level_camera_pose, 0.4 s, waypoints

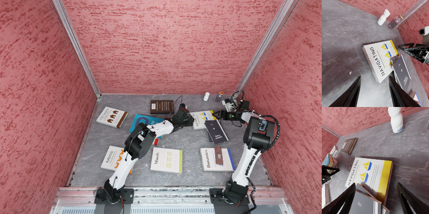R 412 864 641, -64 57 51, 77 53 37, 83. L 204 852 584, 59 60 54, 80 -53 -29, 58. Camera 925, 1 77 63, 100 -1 0
R603716410436557551577553537083 L551713396559560554580447471058

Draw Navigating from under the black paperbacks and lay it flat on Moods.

R602720410433555550574555539083 L559721398563556554577445468057
